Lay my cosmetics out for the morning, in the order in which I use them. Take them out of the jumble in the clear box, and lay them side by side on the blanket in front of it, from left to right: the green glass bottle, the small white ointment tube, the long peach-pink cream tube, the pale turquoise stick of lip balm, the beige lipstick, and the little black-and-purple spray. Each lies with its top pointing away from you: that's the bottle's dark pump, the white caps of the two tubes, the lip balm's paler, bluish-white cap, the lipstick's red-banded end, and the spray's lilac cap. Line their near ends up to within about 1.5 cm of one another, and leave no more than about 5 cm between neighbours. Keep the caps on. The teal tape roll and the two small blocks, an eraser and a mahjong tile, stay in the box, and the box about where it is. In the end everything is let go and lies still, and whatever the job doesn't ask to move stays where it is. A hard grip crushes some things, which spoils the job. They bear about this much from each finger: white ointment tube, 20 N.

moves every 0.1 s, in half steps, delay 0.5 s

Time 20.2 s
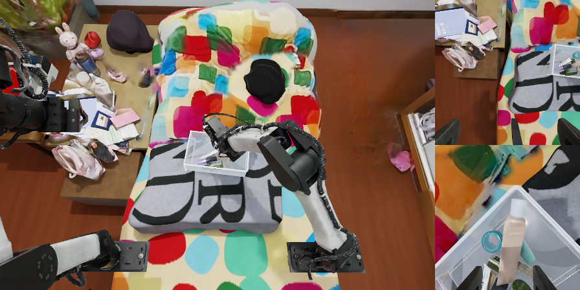C563 R517716361518589543563524426048 L412620329500588548600499500094

R539492515511510487500
R539492515511510487500
R539492513509510487500
R539492513509510487500
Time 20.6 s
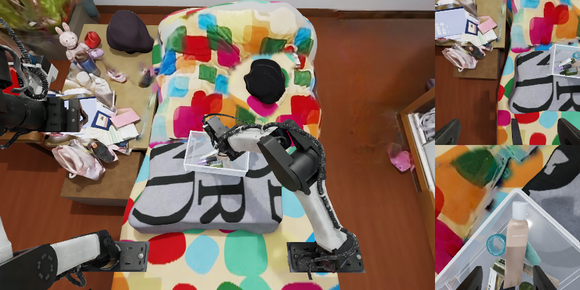C563 R517716361518588545558527423048 L412620329500588548600499500094

R539492513509510487500
R537492513509508487500
R537492513509508487500
R535492511509508487500
R531494508509506487500
R529494508507506489500
R527494506507506489500
R527494506507506489500
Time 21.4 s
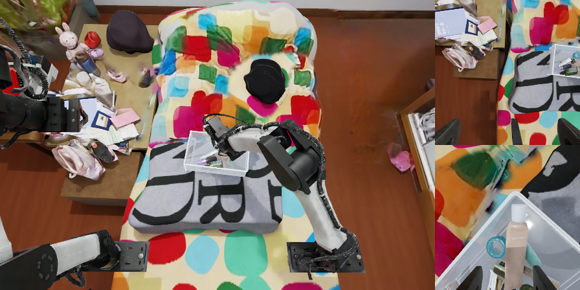C563 R518716362519587545557528423048 L412620329500588548600499500094

R527494506507506489500
R527496506507504489500
R527494506507504489500
R527494506507504489500
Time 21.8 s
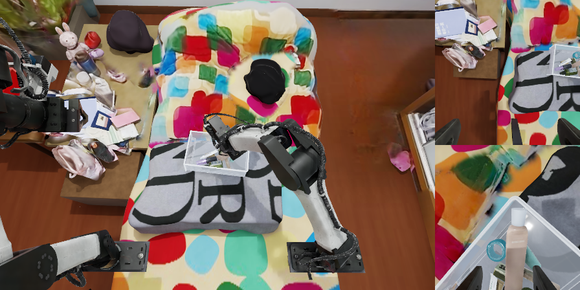C563 R519715363520587546557528422048 L412620329500588548600499500094

R527496506507504489500
R527496506507504489500
R526496504505504490500
R526496504505504488500
R528496504505504488500
R528502504505506490500
R528508502503508492500
R528528502503508492500
R526544504503508492500
R525536506503506492500
R521532510506506494500
R513522519508506495500
R512516521508504495500
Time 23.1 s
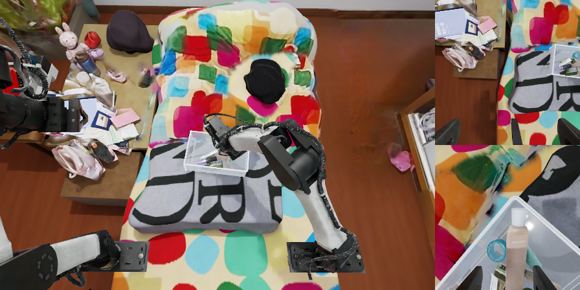C563 R519716362520587546556528422048 L412620329500588548600499500094

R512516521508504495500
R510508523510504495500
R506504526510504497500
R506504526510504497500
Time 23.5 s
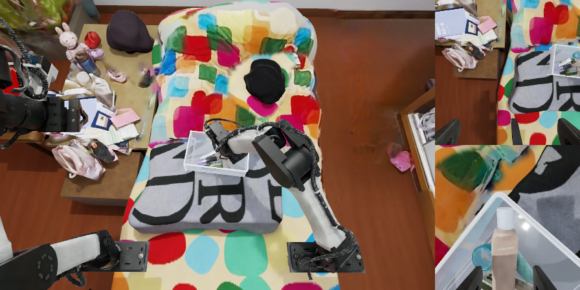C563 R520723361522587543556525421048 L412620329500588548600499500094

R508506523508504495500
R510504521508504495500
R511500519508504495500
R511496517508504495500
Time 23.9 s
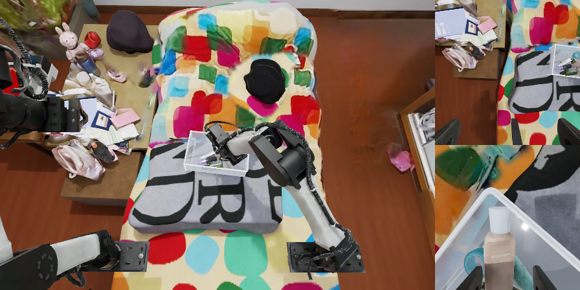C563 R520728362522588543555525421048 L412620329500588548600499500094

R511494517508504495500
R511494517508504495500
R511494517508504495500
R511494517508504495500
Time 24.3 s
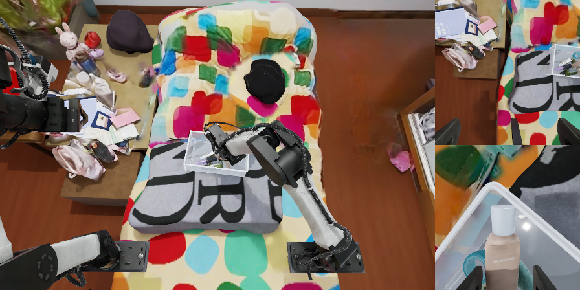C563 R519730363522587543555525421048 L412620329500588548600499500094

R511494517508504495500
R513492517508504495500
R513492517508504495500
R513492517508504495500
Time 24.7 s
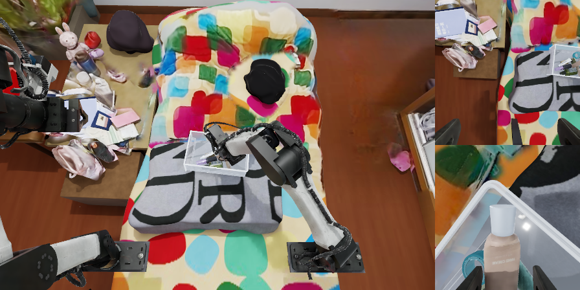C563 R519731363522587543555525421048 L412620329500588548600499500094

R513492515508504495500
R513492515508504495500
R513492515508504495500
R513492515508504495500
R515492513506504494500
R515492513506504494500
R515492513506504494500
R513492515508504495500
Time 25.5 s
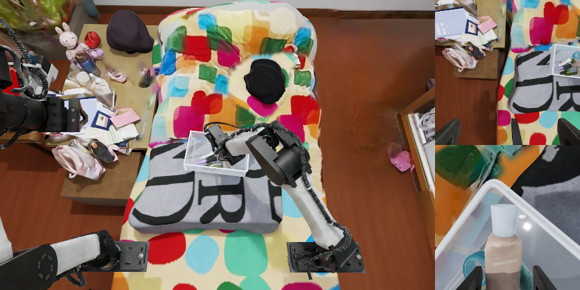C563 R519731363522587544555526421048 L412620329500588548600499500094

R513492515508504495500
R515492515508504495500
R515492513506504494500
R515494513506504494500
R515494513506504494500
R515492513506504494500
R515492513508504495500
R515492513508504495500
R515492513506504494500
R517492511506504494500
R517492511506504494500
R515492513506504496500
R515492513506504494500
R515492513506504494500
R515492513508504495495
R515492513506504496495
R515492513506504494494
R517492511506504494494
R515492511506504494494
R515492511506504494494
R515492513506504494494
R515492513506504494494
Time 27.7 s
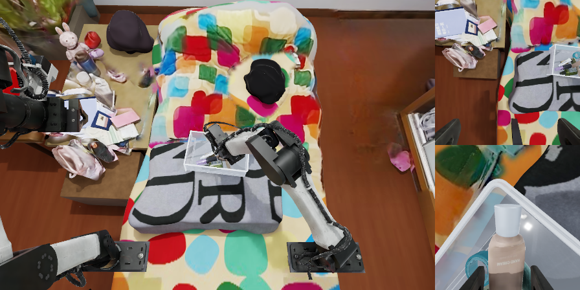C563 R519731364521587544555527421043 L412620329500588548600499500094

R515492513506504494494
R515492511506504494494
R515492511506504494494
R515492511506504494494
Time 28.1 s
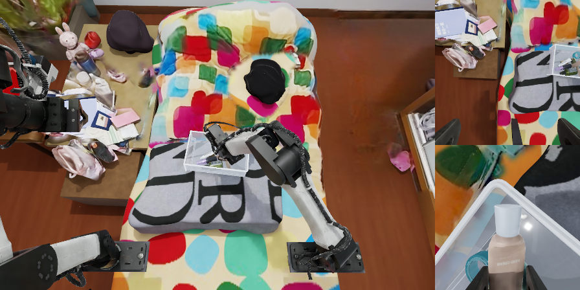C563 R519731364521587544555527421035 L412620329500588548600499500094

R515492511506504494494
R515492511506502494494
R515492511506502494495
R515494509506502494495
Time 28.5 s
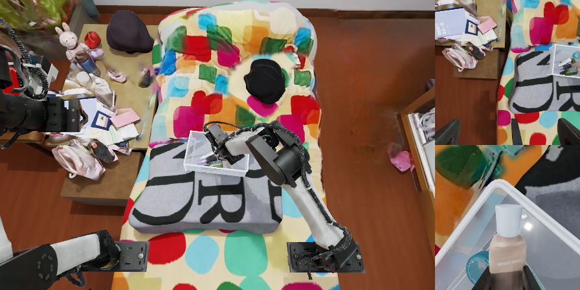C563 R519731364521587544555527421027 L412620329500588548600499500094

R515494509506502494507
R513492509506502494500
R513492509506502494500
R513492509506504494500
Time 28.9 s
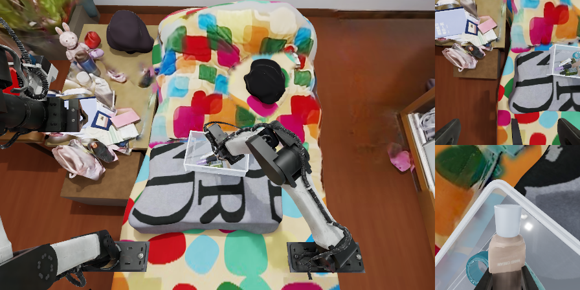C563 R519731364521587544555527421025 L412620329500588548600499500094

R513490509507504491500
R513490509507504491500
R513490507507504489500
R511488507507504489500
R508486505507504485500
R508484501509504483500
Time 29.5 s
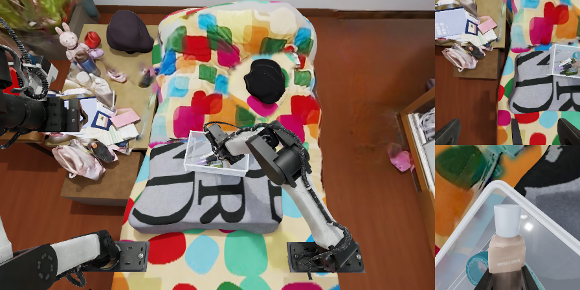C563 R519731364522587545555527421025 L412620329500588548600499500094

R504478498510506477500
R504474494512506473500
R497454490514508467500
R493436484513508465500
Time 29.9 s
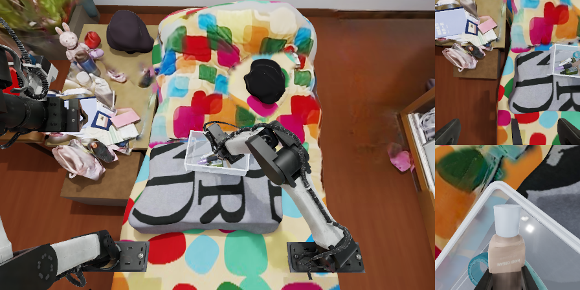C563 R519730365523586546554528420025 L412620329500588548600499500094

R497422482510508469500
R506418479506506475500
R518432479501504480500
R519434483499502484500
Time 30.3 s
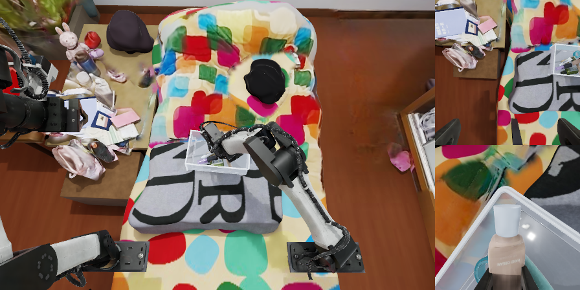C563 R519728367530581550553529420025 L412620329500588548600499500094

R507434491501500492500
R500436498504500496500
R494436502506500498500
R492440503508500499500
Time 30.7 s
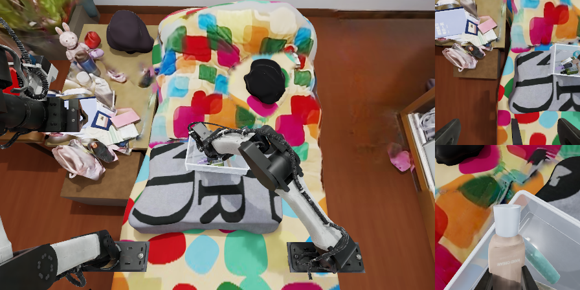C563 R516720366540575553553528420025 L412620329500588548600499500094

R492442505508498499500
R492444503506498500500
R492444503506498500500
R492444503506498500500
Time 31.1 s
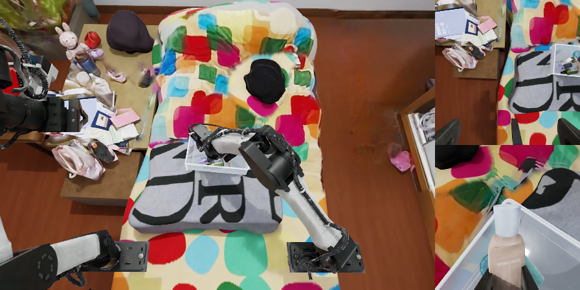C563 R519719364544575550554523419025 L412620329500588548600499500094

R492444503506498500500
R492444503506498500500
R492450503506498500500
R494466500
R498488496
R502506494
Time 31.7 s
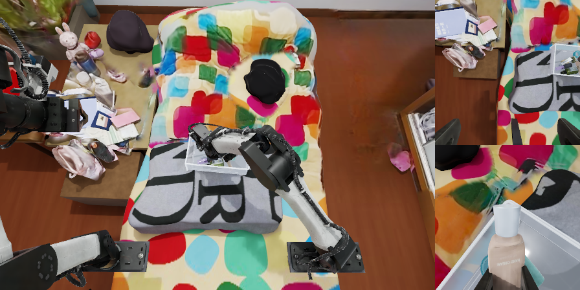C563 R519719364544574550554523419025 L412620329500588548600499500094

R504510496
R504510498
R504510498
R502510498
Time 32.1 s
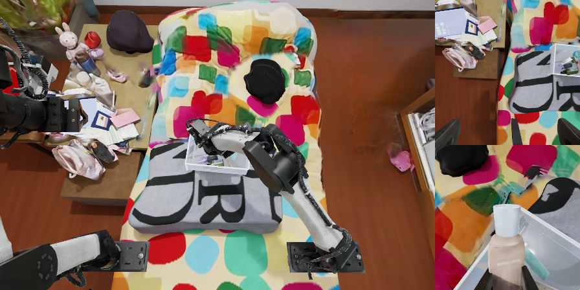C563 R517711366543573553554526420025 L412620329500588548600499500094

R502510498
R502510498
R502510498
R504510498
R502510498
R502510498
R502510498
R502492496
R501476492496498498500
R492448475488488497500
R483422459480478496500
R472416442472468496500
R467434428464460495500
R472468418457456491500
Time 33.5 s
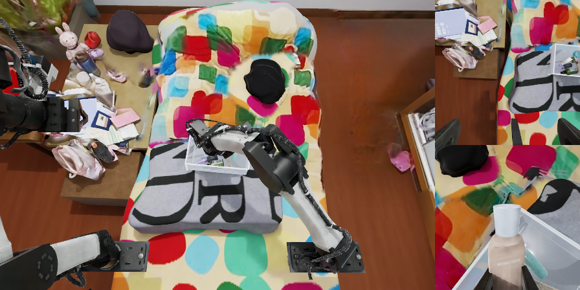C563 R517711365544573553554525420025 L412620329500588548600499500094

R475496412453454487500
R477512411453452489500
R474512414453452491500
R470514414458452495500
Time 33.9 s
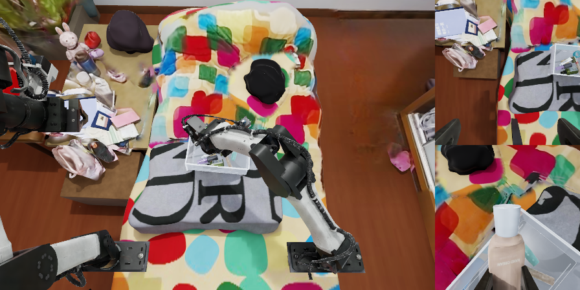C563 R514699361541574553561521424025 L412620329500588548600499500094

R466518418460450497500
R466530416460450499500
R462540419462448501500
R460552425464450505500
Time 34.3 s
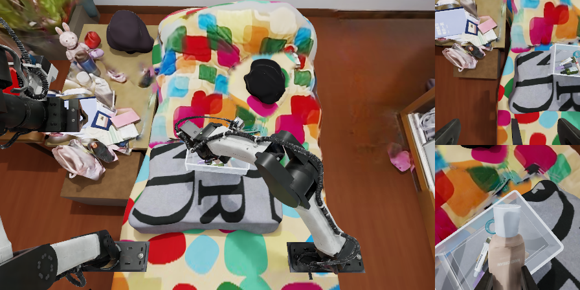C563 R510695350535580548577504436025 L412620329500588548600499500094

R455560429469452508500
R451568439473456512500
R450576448475458514500
R455564463481468513500
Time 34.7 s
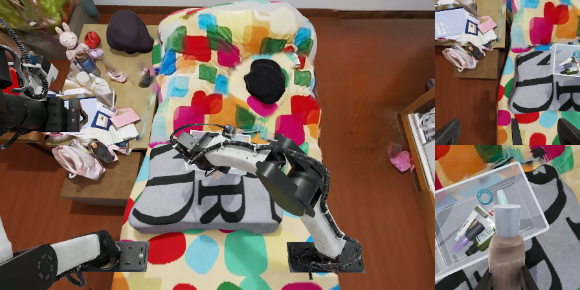C563 R507698338530586541589491455025 L412620329500588548600499500094

R462578469483472511500
R468596468483476509500
R477616466482478505500
R483618465482482505500
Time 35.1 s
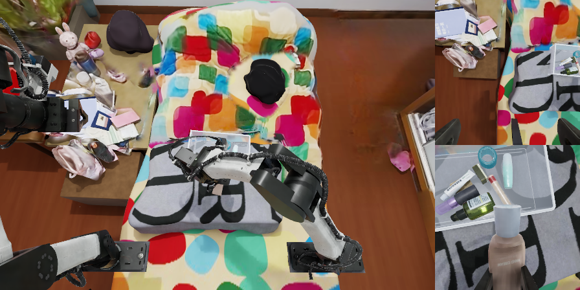C563 R504705328524591534596483477025 L412620329500588548600499500094

R484590473484486507500
R481576481489490509500
R481570485491492509500
R487570483490492507500
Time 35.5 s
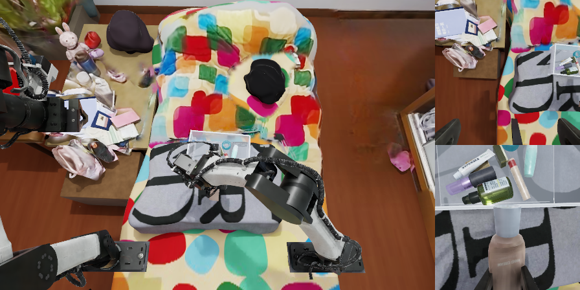C563 R499712325517593533598486489025 L412620329500588548600499500094

R491570481488492505500
R491562483488494505500
R493560482488494505500
R493554482488494505500
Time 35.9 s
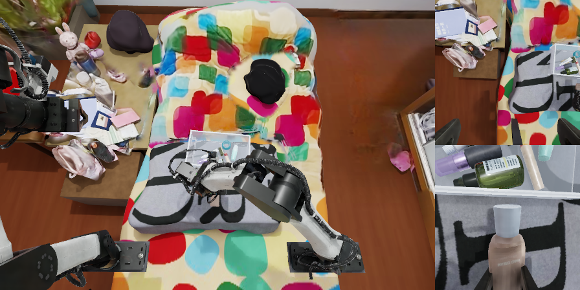C563 R499722323515594531599486494025 L412620329500588548600499500094

R491550483490494505500
R491550485490494505500
R493550482490494505500
R493548484490496505500
